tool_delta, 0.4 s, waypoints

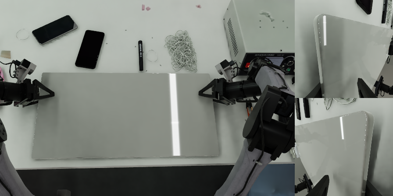R 261 826 424, -72 67 16, 69 72 6, 49. L -289 826 402, 73 65 22, 67 -75 -3, 49. Camera 856, 6 90 44, 100 -6 0

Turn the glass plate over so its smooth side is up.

R501512493494499497496 L500489494507498502495
